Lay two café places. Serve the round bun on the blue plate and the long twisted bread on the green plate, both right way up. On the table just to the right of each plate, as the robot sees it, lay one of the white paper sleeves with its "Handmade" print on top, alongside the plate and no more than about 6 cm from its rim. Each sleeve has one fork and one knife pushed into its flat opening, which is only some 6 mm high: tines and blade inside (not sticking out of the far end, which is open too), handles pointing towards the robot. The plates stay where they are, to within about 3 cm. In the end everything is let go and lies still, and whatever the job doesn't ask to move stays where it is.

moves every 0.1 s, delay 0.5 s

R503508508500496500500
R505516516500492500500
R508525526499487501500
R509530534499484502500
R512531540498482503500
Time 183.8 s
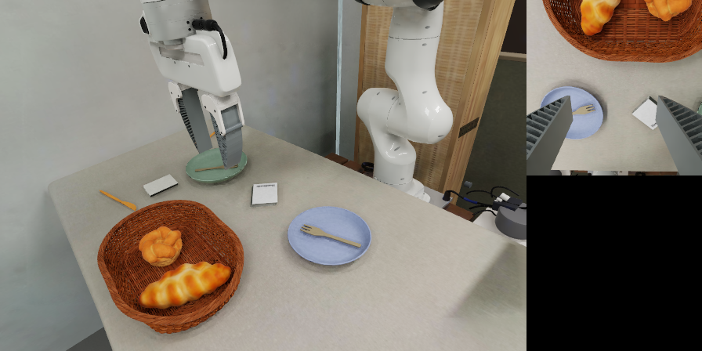C533 R472567375504600500438502578087e568510440

R511522533499486503500
R512522533498486503500
R512524533498485503500
R513529537498482504500
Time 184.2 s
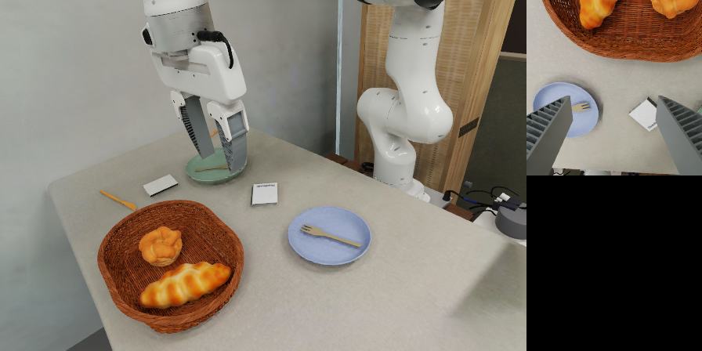C533 R473572378505600501432503573087e569510441

R510523531499486504500
R511524532499486504500
R511525532499484504500
R511529536499482503500
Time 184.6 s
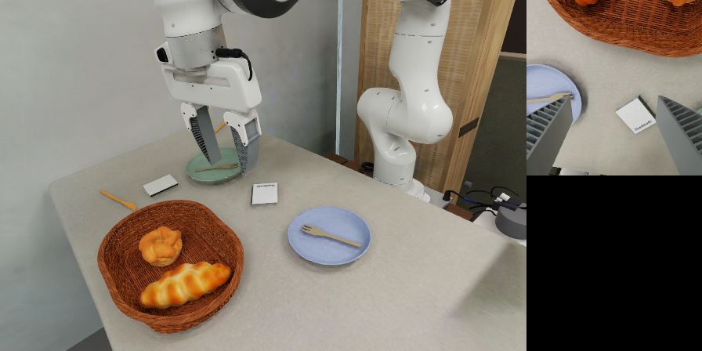C533 R476580387506600501422504563087e575509446

R509523530499486503500
R509523530498486503500
R510524531498484504500
R511528535498482504500
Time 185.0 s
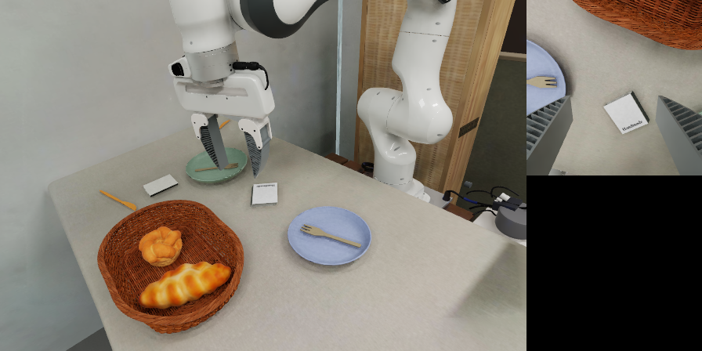C533 R479588395505600501414504551087e581508451

R509522529498486504500
R509524528498486504500
R508524525499486504500
R507524524499486504500
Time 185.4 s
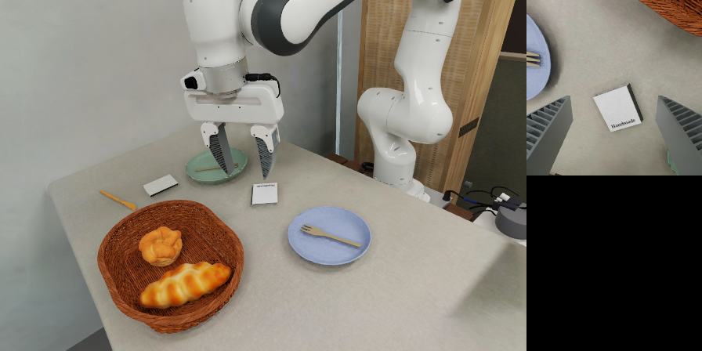C533 R481596403504600501408504539087e586509455

R506522521499487503500
R504516517498489503500
R502513514498491503500
R501510511499492503500
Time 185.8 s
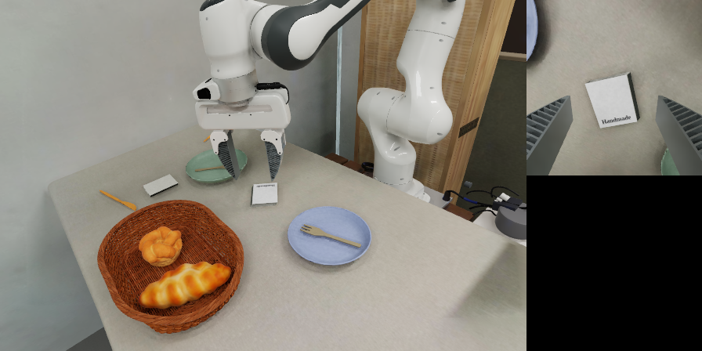C533 R484604411504600501403503525087e590509458

R500509510499493503500
R500508509499494503500
R499507508499494503500
R499507508499494503500
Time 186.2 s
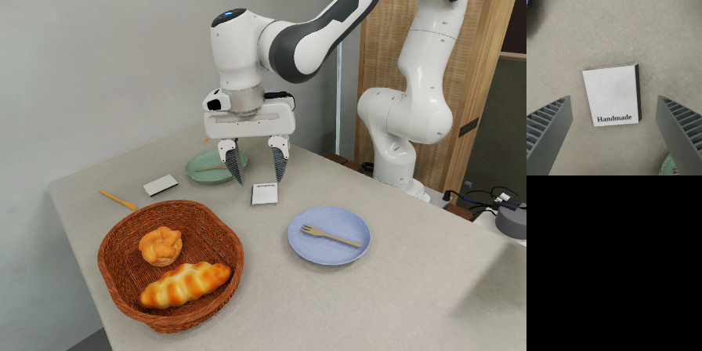C533 R486611417503600501401503514087e592510461

R499506508499495504500
R499505507499495503500
R499502506499496503500
R498499505498497503500
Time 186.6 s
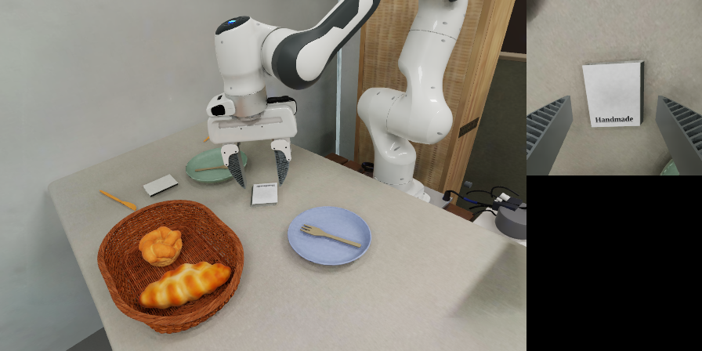C533 R487615418503600501400503509087e592510461

R497498504498498503500
R497497504499498503500
R498497503499499503500
R498498503499499503500
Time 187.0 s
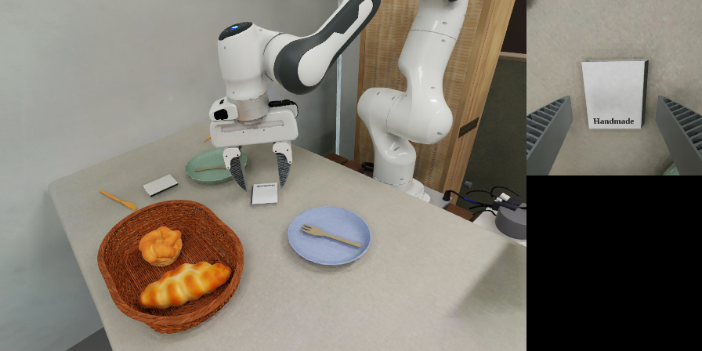C533 R488617420503600501400503505087e593510462

R498498503499499503500
R498498503499499503500
R498497503499499503500
R497497503499499503500
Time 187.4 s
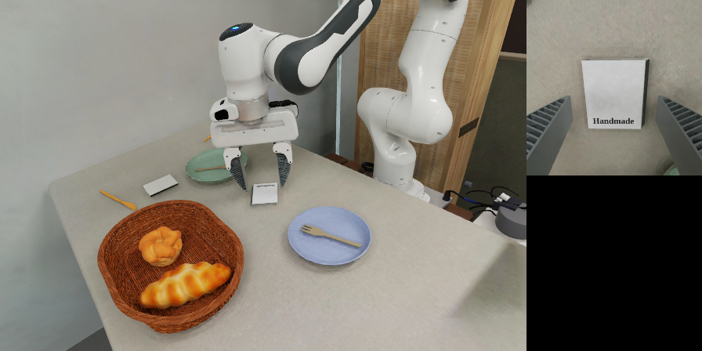C533 R488618420503600501400502505087e593510462

R498497503
R498498503
R498499504
R498499504
R499499503
R499499502
R499499502
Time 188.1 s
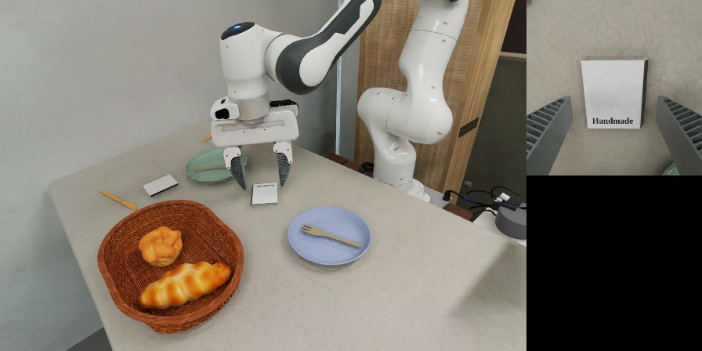C533 R487617420501600500400501504087e593510462

R499499502
R499499502
R499499502
hold
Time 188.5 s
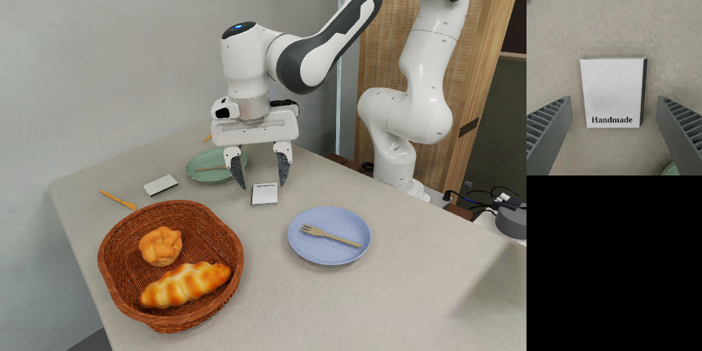C533 R487617420501600500400501504087e594510463

hold
hold
hold
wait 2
R500507498
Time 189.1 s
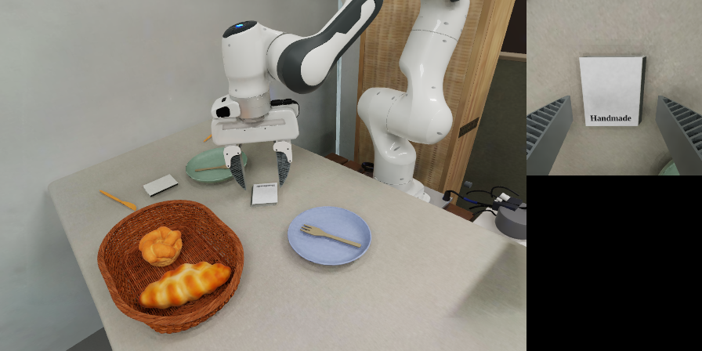C533 R487617421500600500400500504087e594511463

R500512497
R500516496
R500514496
R499513497
R498513497
R497512498
R497512498
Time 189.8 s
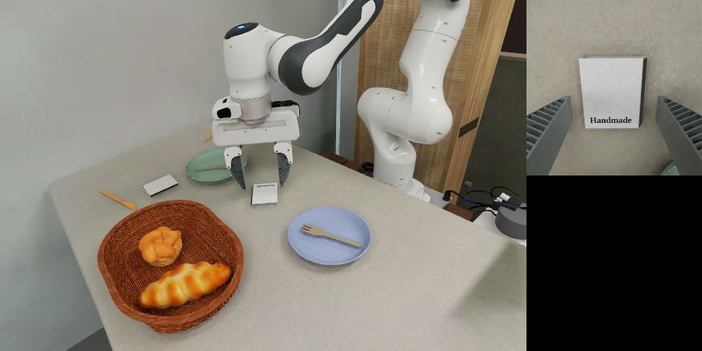C533 R487618420499600500400499503087e595511463

R497510498
R497510498
R497509499
R497507499
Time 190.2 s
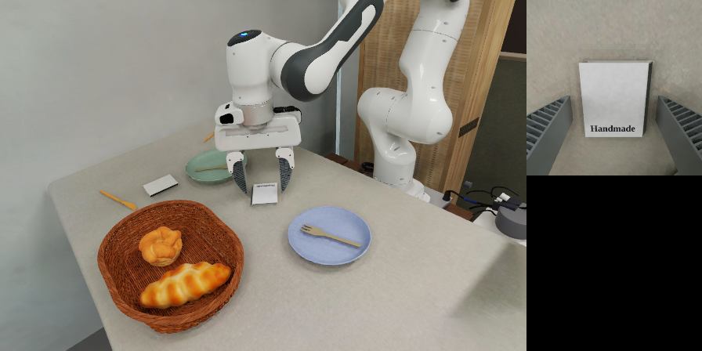C533 R488622420499600499400499503087e594510463

R497506499
R497504499
R497503499
R498503499
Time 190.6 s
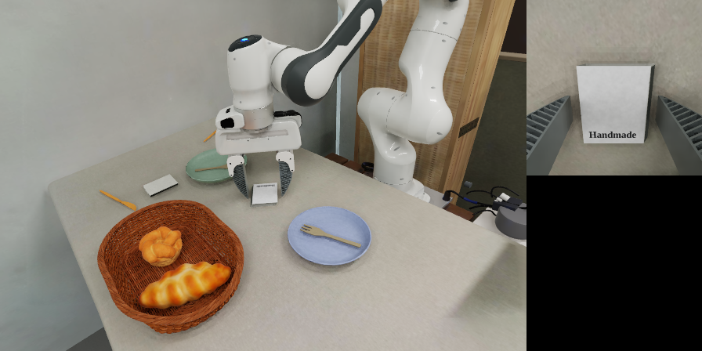C533 R488624420499600499400499503087e593510462

R498503499
R498503499
R498503499
R498503499
R498503499
R498503499
R498503499
R498503499
R498503499
R498503499
R498503499
R498503499
R498503499
R498503499
R498503499
R498503499
R498503498
R498503499
R498503499
R498503499
R498501499
R498500499
R498500499501500499495
R498500499501500499495
R498500499501500499492
R498499499500500499492
R499499499500500499492
R499499499500500499492
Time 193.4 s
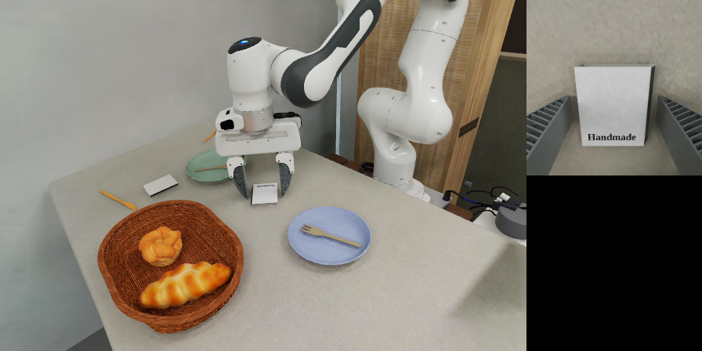C533 R487625420499600499400499503086e593510462

R500499498500500499492
R500499498500500499492
R500499498500500499495
R500499498500500499495
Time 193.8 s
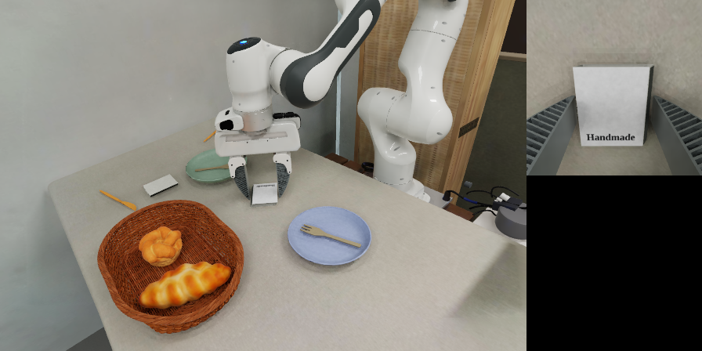C533 R487625420499600500400499503076e592510462

R500487498500500499506
R501476498
R502467499
R504462499
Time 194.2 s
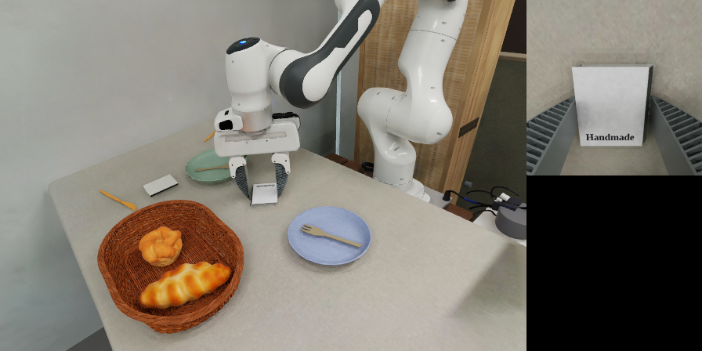C533 R487625420499600500400499503072e592510461

R507469499
R509478498
R510486498
R511491498
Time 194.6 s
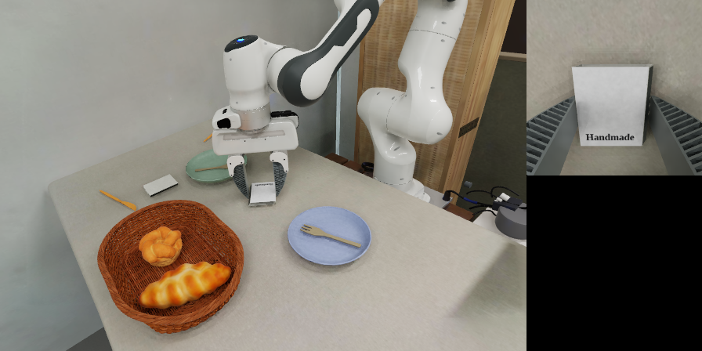C533 R486622420499600500400499503072e592510461

R511492498
R511492498
R510492498
R510492498
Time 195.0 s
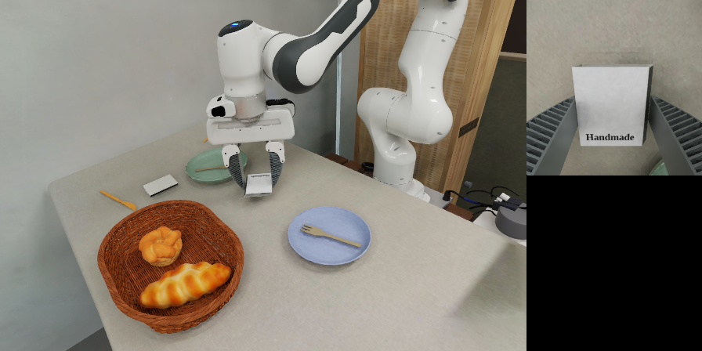C533 R484616420499600500400499504072e592510462

R509492498
R508493498
R507493498
R507494498
R507494498
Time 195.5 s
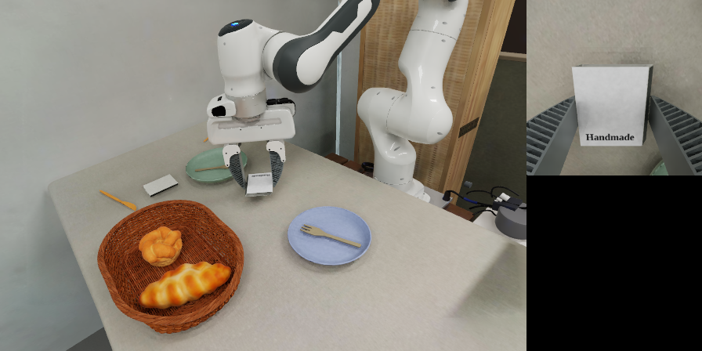C533 R485616420500600500400500503072e593510462

R507494498
R507494498
R507494498
R506494498
R504495498
R503498498
R502500499
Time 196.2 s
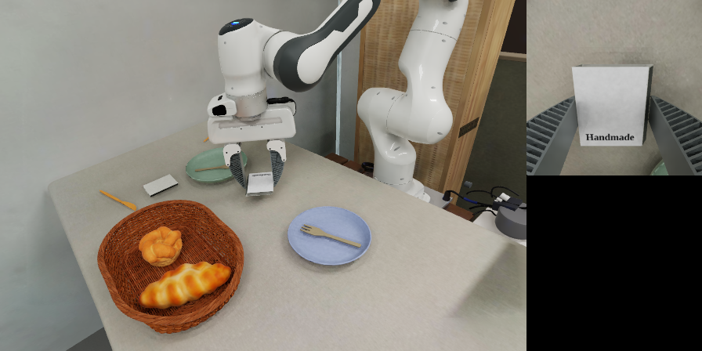C533 R485615420500600500400500503072e593510462

R501502499
R501502499
R501502499
R501502499
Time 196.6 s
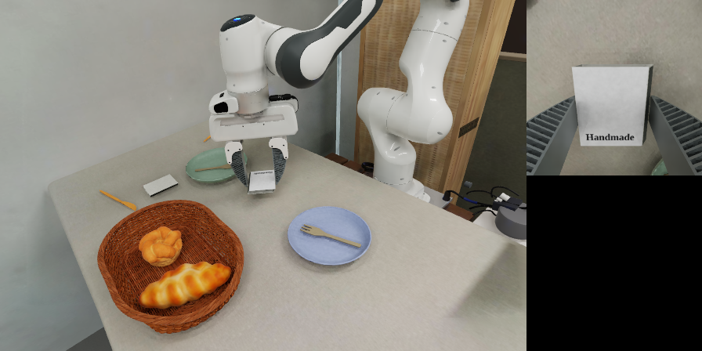C533 R487614420500600500400500503072e595511463

R501502499
R493492507500505500500
R486481515500509500500
R476480526500512500500
R469484536500514500500
R464492541500515499500
R472499532501512499500
R470503531502512498500
R468505532502512498500
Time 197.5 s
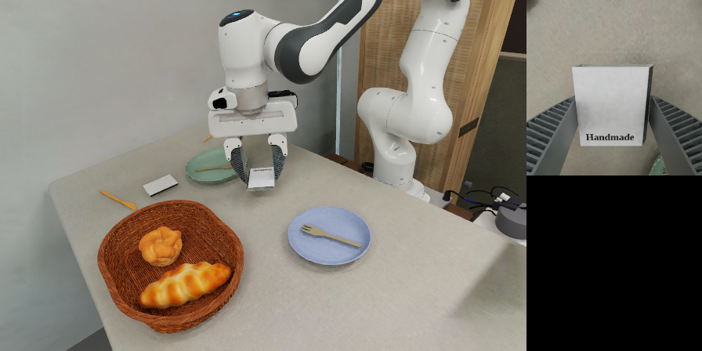C533 R486611421500600500400500506072e595511463

R463505537502513499500
R470505530502510499500
R468505531502511499500
R465505532501512499500
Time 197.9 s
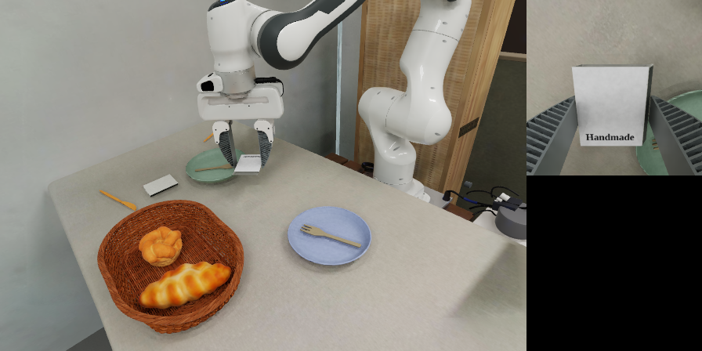C533 R479606431499600498402499518072e593510463

R461504537501514499500
R467505531501511499500
R466505532502511499500
R465506534502511499500
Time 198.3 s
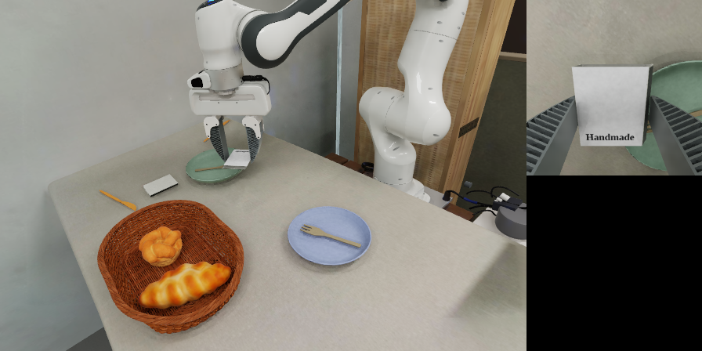C533 R472606439499600499404500527072e588509460

R461505538501513500500
R468505532501511500500
R467506534502511499500
R465506535502512499500
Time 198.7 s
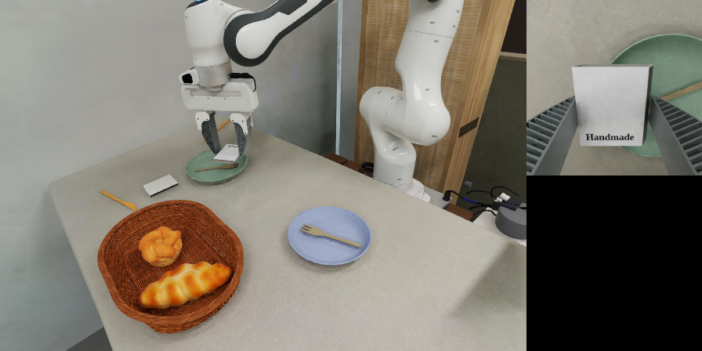C533 R465606448500600499407500537072e582509458

R461506540502513499500
R468506533502511499500
R467506535502511499500
R466506536502511499500
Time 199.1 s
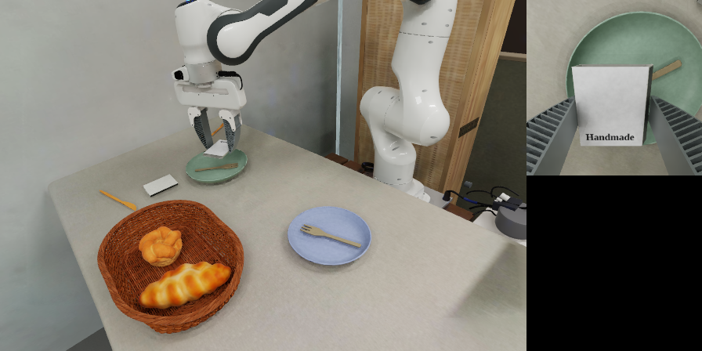C533 R457606456500600498411500546072e575509456

R463505541502513498500
R470505535502510498500
R469506537502511498500
R466507538502511498500
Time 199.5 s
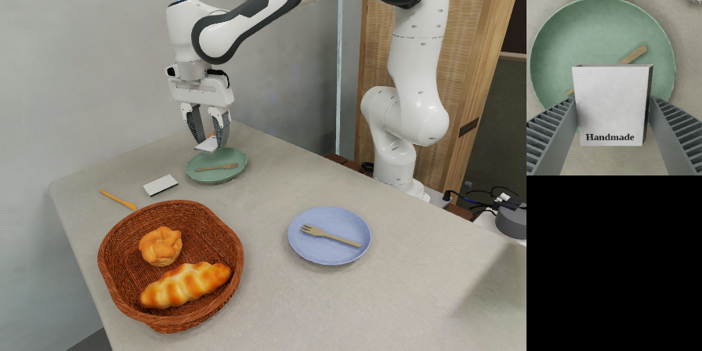C533 R449606464499600498416500554072e567510454

R463507543502513498500
R470507536502510498500
R471518535503511498500
R474527531502511498500
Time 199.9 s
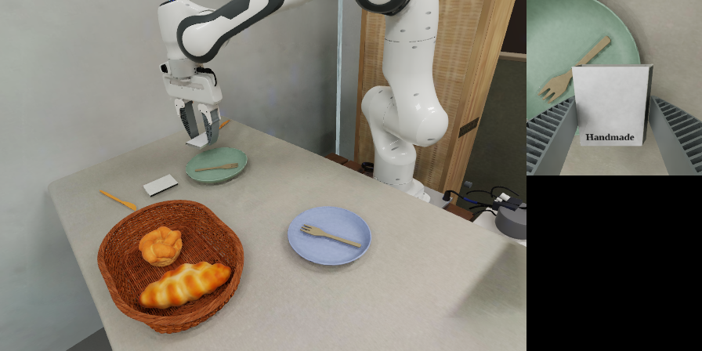C533 R442606472499600498422500562072e559512452

R476531529502512499500
R479528527502511499500
R482526523503509500500
R484524519503507501500
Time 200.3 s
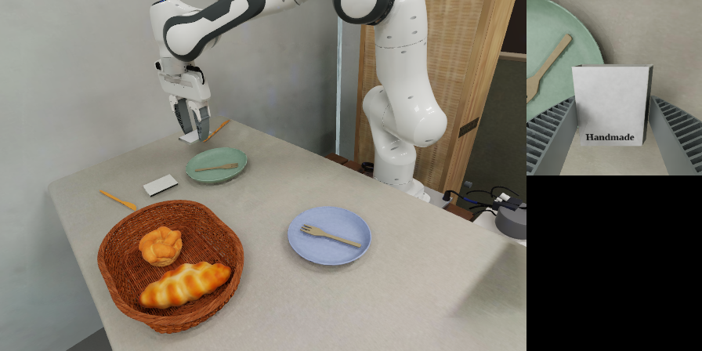C533 R435606481499600498428501570072e550515450

R486523516503505501500
R487520516503505502500
R488519515503504502500
R489518515503503502500
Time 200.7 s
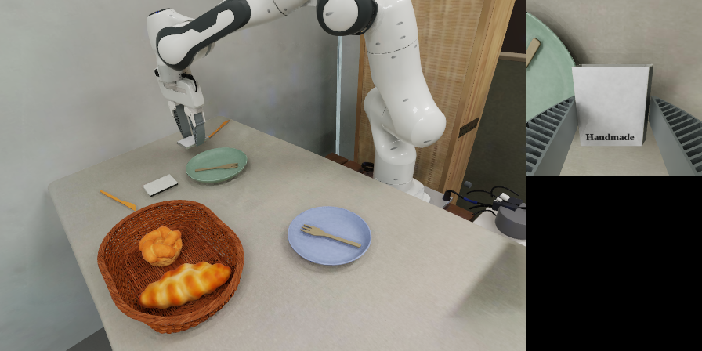C533 R431613485501600497435503576072e543518450

R491518514502503502500
R491518514502503502500
R492519514502503502500
R493517513502502502500
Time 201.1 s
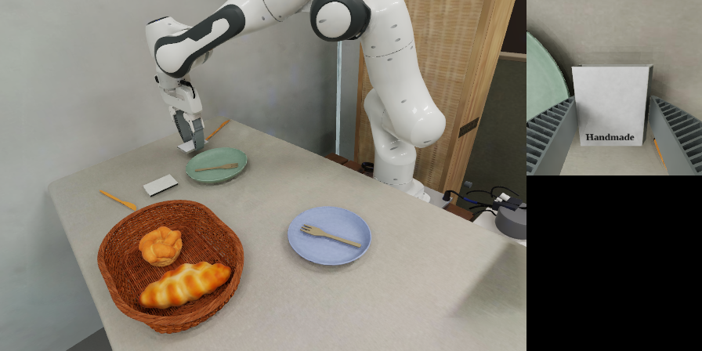C533 R429617486502600498437503578072e540520449

R493515512502502502500
R493512512502502502500
R494511512502502502500
R494510512502502502500
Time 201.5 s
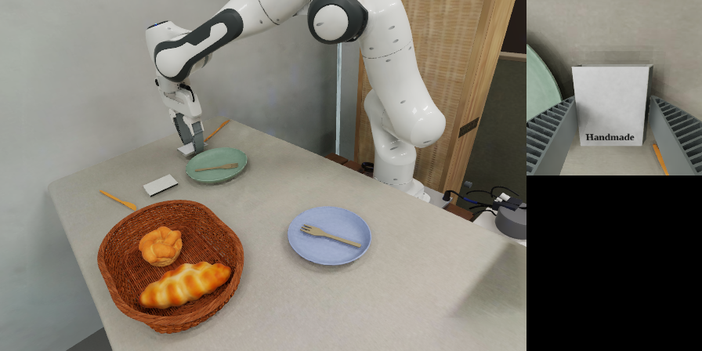C533 R429620487502600498438503578072e538521449

R494510512502502502500
R494510512502502502500
R494510512502502502500
R494510512502502502500
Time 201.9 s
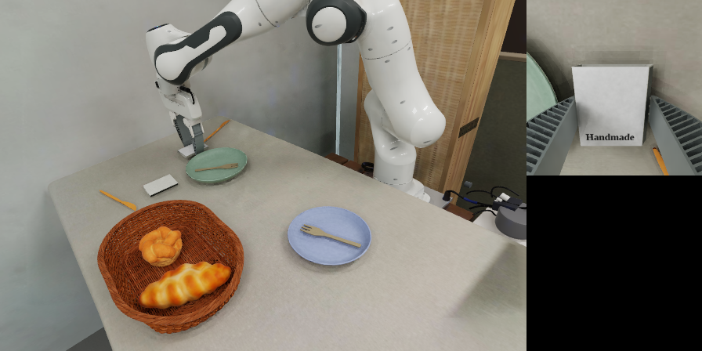C533 R429621487502600498438503578072e537522449

R495509510501502502500
R497507507
R498503503
hold
R498499499
R499499498
R499499498
